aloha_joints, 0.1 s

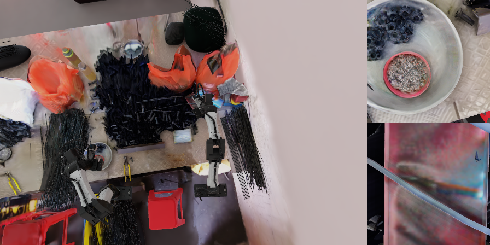R joints 1 133 111 -48 -12 -28, 530 -254 67, 33 22 -92, 53 -85 -1, 74. L joints 35 67 53 -66 10 45, 191 400 137, 24 -5 -97, -19 -98 0, 93. Camera 74 -131 1419, 26 -1 -96, -3 -100 0
[0.613, 1.176, 0.923, -1.146, 0.183, 0.790, 0.99, 0.024, 2.316, 1.933, -0.836, -0.210, -0.497, 0.79]

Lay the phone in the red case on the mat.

[0.613, 1.176, 0.923, -1.146, 0.183, 0.790, 1.00, 0.021, 2.238, 1.931, -0.898, -0.229, -0.502, 0.35]
